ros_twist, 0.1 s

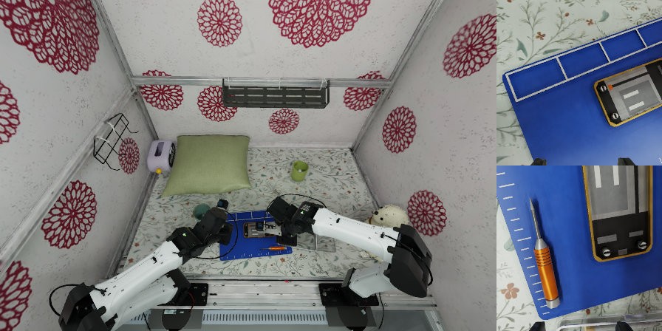R 182 -68 99, 18 14 -97, 98 -11 16, 43. L 204 142 122, 56 -34 -76, -34 -93 16, 46. Camera -132 71 868, 66 -1 -75, 0 -100 2

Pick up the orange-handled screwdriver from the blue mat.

right_twist: {linear: {x: -0.011, y: 0.025, z: -0.027}, angular: {x: -0.12, y: 0.06, z: 0.10}}
right_gripper: {position: 0.042}
left_twist: {linear: {x: -0.017, y: -0.019, z: -0.006}, angular: {x: 0.00, y: 0.07, z: -0.06}}
left_gripper: {position: 0.045}
